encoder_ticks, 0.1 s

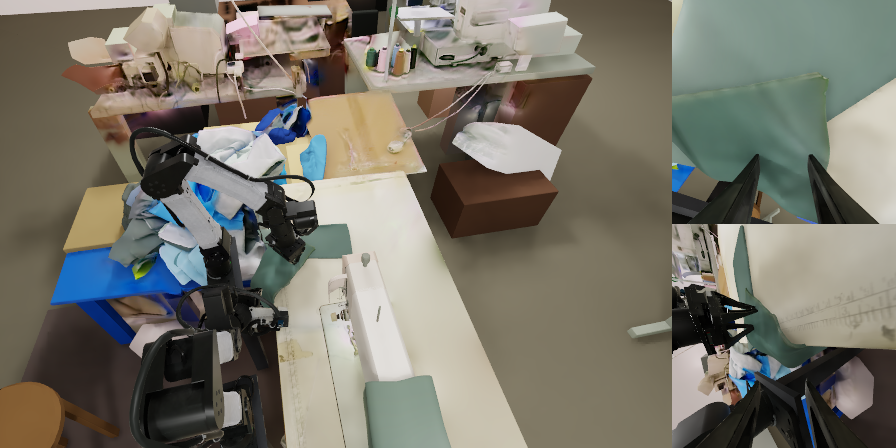R joints 85 76 13 23 24 102, 91 73 44, 45 68 -58, -23 -53 -81, 43. L joints -8 78 36 -44 -3 -40, 201 202 17, 8 5 -100, 53 -85 0, 46. Camera 146 -442 875, 20 64 -75, 96 -29 0
3020,2908,2194,2315,2319,3210,43,1952,2936,2455,1543,2009,1593,46

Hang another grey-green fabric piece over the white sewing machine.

3037,2894,2189,2278,2342,3229,44,1961,3015,2501,1581,2013,1600,45
